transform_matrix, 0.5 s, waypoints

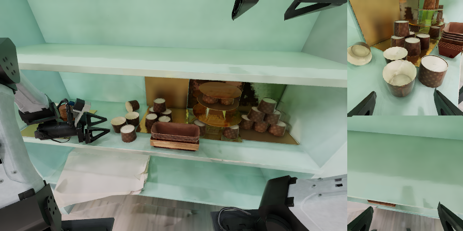R 194 -176 418, 83 -2 -55, -2 -100 2, 92. L 364 239 49, 40 -90 -19, -91 -41 -1, 77. Camera -94 -4 402, 82 -6 -56, -6 -100 2
right matrix: 0.553 -0.017 0.833 0.194 0.003 -1.000 -0.023 -0.176 0.833 0.015 -0.553 0.418; gripper: 0.092
left matrix: 0.069 -0.913 0.402 0.364 -0.177 -0.408 -0.896 0.239 0.982 -0.009 -0.189 0.049; gripper: 0.077

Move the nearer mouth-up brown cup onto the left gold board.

right matrix: 0.552 -0.018 0.833 0.194 0.002 -1.000 -0.023 -0.176 0.834 0.014 -0.552 0.418
left matrix: 0.074 -0.923 0.378 0.393 -0.142 -0.385 -0.912 0.201 0.987 0.014 -0.159 0.038
